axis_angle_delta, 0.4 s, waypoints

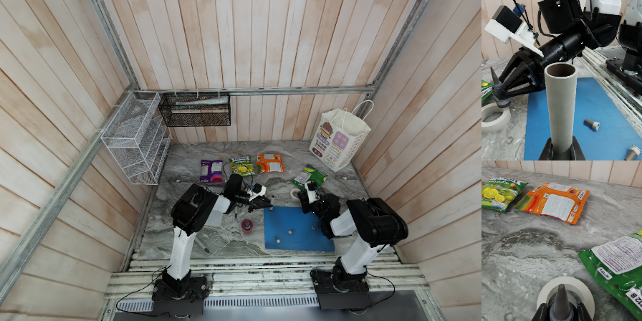R 364 -235 66, 87 35 -36, 37 -93 -1, 24. L 292 -68 113, -26 -96 -10, -97 26 2, 13. Camera -117 61 905, 64 -1 -76, -3 -100 -2

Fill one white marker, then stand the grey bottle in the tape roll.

right position: -0.1 0.2 0.6; rotation: -0.02 -0.96 0.27 1.9; gripper: 0.0
left position: 0.0 0.0 0.0; gripper: 0.0
